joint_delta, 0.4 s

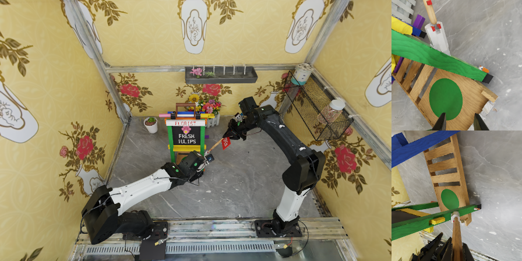R joints 19 106 108 -68 -30 42, 364 -83 249, 15 59 -79, -24 -76 -61, 10. L joints -52 75 52 -27 -19 22, 256 71 157, 62 -25 -75, -75 -48 -46, 29. Camera -140 64 889, 65 0 -76, -1 -100 -1

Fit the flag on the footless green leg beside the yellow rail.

R506492488513505506490 L500500500500500500501
